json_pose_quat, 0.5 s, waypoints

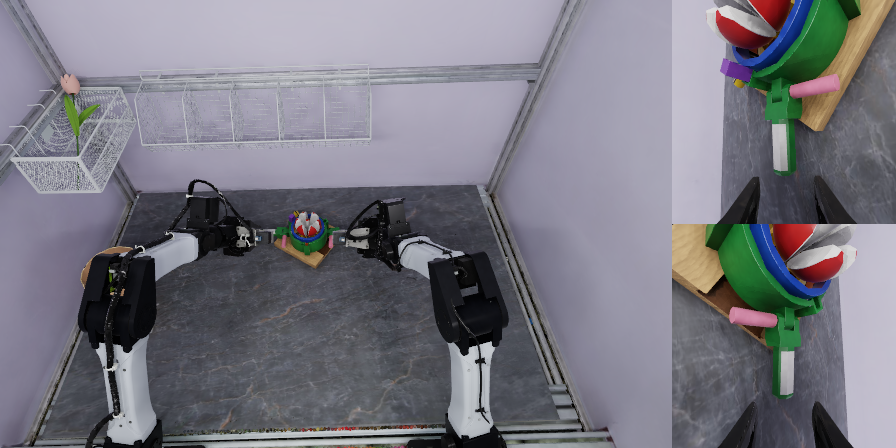R 521 -127 67, 61 47 -63, 73 -5 68, 40. L 534 147 60, 55 -54 -64, -74 3 -67, 39. Camera -106 -60 888, 63 -1 -78, -2 -100 -1
{"right": {"position": [0.521, -0.127, 0.067], "rotation": [0.088, 0.589, 0.685, 0.420], "gripper": 0.040}, "left": {"position": [0.534, 0.147, 0.060], "rotation": [0.056, -0.553, 0.716, -0.422], "gripper": 0.039}}

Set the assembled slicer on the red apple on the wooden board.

{"right": {"position": [0.498, -0.162, 0.111], "rotation": [0.085, 0.583, 0.687, 0.424]}, "left": {"position": [0.515, 0.183, 0.111], "rotation": [0.056, -0.549, 0.715, -0.429]}}
